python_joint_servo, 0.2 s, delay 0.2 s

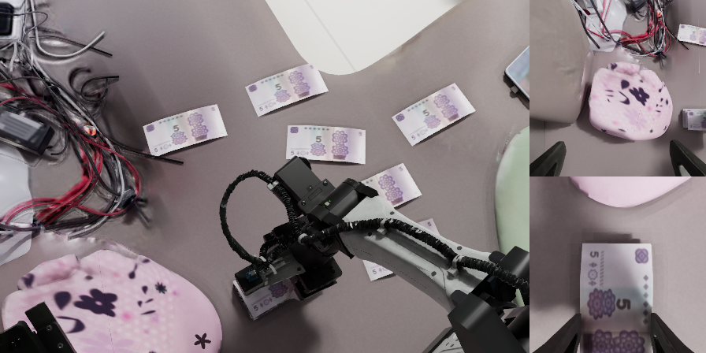R joints 13 89 49 -45 -24 -76, 238 -75 42, -2 41 -91, 100 0 -2, 61. L joints 13 78 99 -83 7 11, 283 245 305, 48 -2 -88, 1 -100 2, 94. Camera 113 32 950, 29 -17 -94, -50 -87 0
right.servo_j([0.221, 1.560, 0.853, -0.785, -0.424, -1.323])
right.gripper.move(0.061)
left.servo_j([0.227, 1.364, 1.720, -1.445, 0.122, 0.183])
left.gripper.move(0.094)

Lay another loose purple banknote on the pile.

right.servo_j([0.221, 1.542, 0.851, -0.778, -0.417, -1.320])
right.gripper.move(0.056)
